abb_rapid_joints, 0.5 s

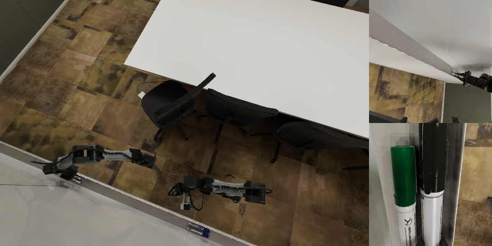R joints -59 127 92 -43 -12 33, 268 -690 16, 28 -6 -96, -96 0 -28, 13. L joints -80 66 28 10 -29 -92, 141 -9 168, 61 -68 -41, 11 -44 89, 38. Camera 92 55 1305, -33 -12 -94, -34 94 0
T_ROB_R: MoveAbsJ [-59.0,127.2,92.4,-43.5,-11.9,32.7], vmax, fine, tool0;
T_ROB_R: g_MoveTo 12.9;
T_ROB_L: MoveAbsJ [-80.0,66.0,28.5,9.8,-29.1,-91.7], vmax, fine, tool0;
T_ROB_L: g_MoveTo 37.5;

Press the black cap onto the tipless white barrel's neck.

T_ROB_R: MoveAbsJ [-59.2,126.8,93.4,-44.8,-11.9,32.6], vmax, fine, tool0;
T_ROB_R: g_MoveTo 27.9;
T_ROB_L: g_MoveTo 38.4;
